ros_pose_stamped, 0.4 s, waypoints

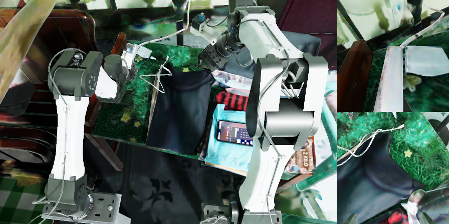R 454 -107 221, 30 43 -85, 81 -58 -1, 70. L 586 205 43, 94 -3 -35, -15 -94 -32, 19. Camera -67 -70 794, 48 10 -87, 11 -99 -5
right_pose: {position: {x: 0.4537, y: -0.1072, z: 0.2208}, orientation: {x: -0.857, y: -0.438, z: -0.239, w: 0.130}}
right_gripper: {position: 0.0698}
left_pose: {position: {x: 0.5862, y: 0.2046, z: 0.0429}, orientation: {x: -0.806, y: 0.155, z: -0.564, w: 0.091}}
left_gripper: {position: 0.0195}

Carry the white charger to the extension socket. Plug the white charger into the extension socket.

right_pose: {position: {x: 0.4622, y: -0.0939, z: 0.2478}, orientation: {x: -0.837, y: -0.447, z: -0.286, w: 0.132}}
right_gripper: {position: 0.0703}
left_pose: {position: {x: 0.5824, y: 0.1978, z: 0.0273}, orientation: {x: -0.810, y: 0.179, z: -0.553, w: 0.076}}
left_gripper: {position: 0.0000}
